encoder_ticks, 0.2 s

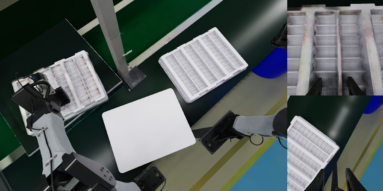R joints -65 84 88 -70 -1 -3, 182 -490 247, 24 -33 -91, -81 -59 0, 37. L joints 6 118 86 -21 11 15, 520 307 94, 62 -5 -78, -9 -100 0, 44. Camera 169 97 733, 22 -14 -96, -54 -84 0
1311,2999,3047,1249,2033,2016,37,2112,3387,3027,1805,2176,2214,44

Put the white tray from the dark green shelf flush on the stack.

1311,2999,3047,1249,2033,2015,38,2111,3387,3027,1805,2176,2213,40
